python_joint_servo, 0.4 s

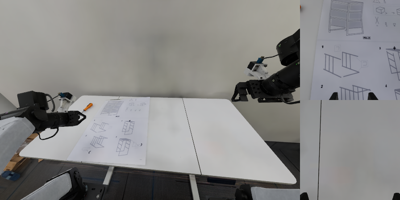R joints -12 77 98 -83 -5 -11, 282 -356 311, 48 -1 -88, -1 -100 1, 95. L joints 33 54 47 -43 27 19, 258 386 195, 73 -6 -68, 1 -99 11, 34. Camera -65 -14 567, 79 10 -61, 9 -100 -4
right.servo_j([-0.216, 1.350, 1.719, -1.444, -0.092, -0.192])
right.gripper.move(0.095)
left.servo_j([0.576, 0.934, 0.814, -0.748, 0.469, 0.334])
left.gripper.move(0.034)

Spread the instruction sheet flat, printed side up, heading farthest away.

left.servo_j([0.577, 0.890, 0.809, -0.804, 0.473, 0.345])
